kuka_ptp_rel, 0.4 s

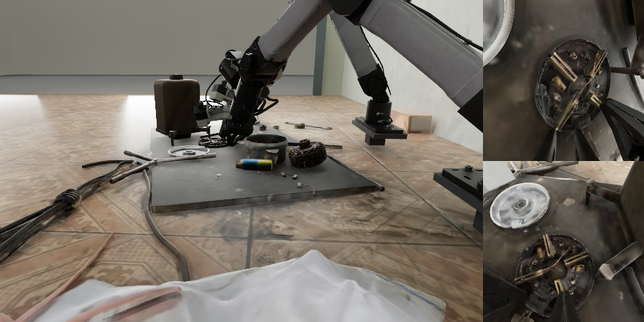R joints -15 119 54 8 -41 -40, 432 -249 24, 57 52 -63, 62 -78 -8, 0. L joints -46 144 108 -20 5 -62, 403 -195 18, 31 -46 -83, 14 -84 52, 20. Camera 316 645 218, 7 -95 -30, -100 -7 0

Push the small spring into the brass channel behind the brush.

L: PTP_REL {A1 -0.07, A2 -1.16, A3 1.18, A4 -2.55, A5 -0.11, A6 -0.10}
L: GRIP(20.6)
